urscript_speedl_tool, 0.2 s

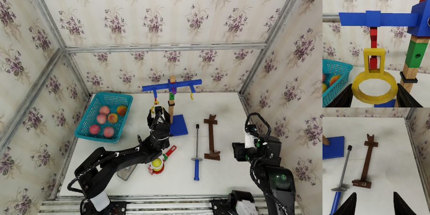R 343 682 328, 0 66 75, 100 0 0, 53. L -30 662 507, -16 0 99, 99 -2 16, 63. Camera 923, -1 78 63, 100 1 0

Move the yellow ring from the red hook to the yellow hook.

speedl(in_tool([0.000, 0.000, 0.000, 0.00, 0.00, 0.00]), a=5) # right
rq_move(110) # right
speedl(in_tool([-0.002, -0.001, 0.002, 0.00, 0.00, 0.00]), a=5) # left
rq_move(113) # left
